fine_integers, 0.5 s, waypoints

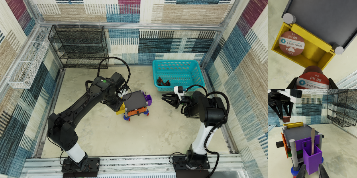R 341 -172 165, 19 98 2, 98 -19 -1, 20. L 265 115 193, 11 -11 -99, -66 -75 1, 42. Camera -168 33 982, 57 -3 -82, -2 -100 1
34097,-17160,16487,-13414,-10904,-13483,1969,26506,11470,19280,28676,-10843,2247,4215

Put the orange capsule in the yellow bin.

34093,-17157,16476,-13416,-10899,-13476,1972,27373,10858,19690,28458,-10988,2607,3812
